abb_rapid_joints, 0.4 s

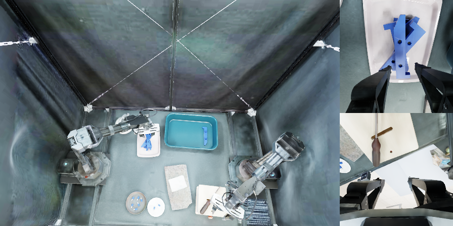R joints 41 -22 30 8 60 158, -237 -237 209, -33 19 -92, -48 -88 0, 45. L joints 32 11 14 -1 65 -68, 195 141 99, -1 0 -100, 16 -99 0, 35. Camera -219 19 1258, 45 -1 -89, 2 -100 2
T_ROB_R: MoveAbsJ [40.7,-21.7,29.6,7.6,60.1,158.2], vmax, fine, tool0;
T_ROB_R: g_MoveTo 45.1;
T_ROB_L: MoveAbsJ [32.4,10.7,13.7,-0.5,65.5,-68.0], vmax, fine, tool0;
T_ROB_L: g_MoveTo 35.1;

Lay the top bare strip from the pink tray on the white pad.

T_ROB_R: MoveAbsJ [40.8,-21.1,30.2,7.8,60.2,158.1], vmax, fine, tool0;
T_ROB_R: g_MoveTo 45.8;
T_ROB_L: g_MoveTo 34.0;
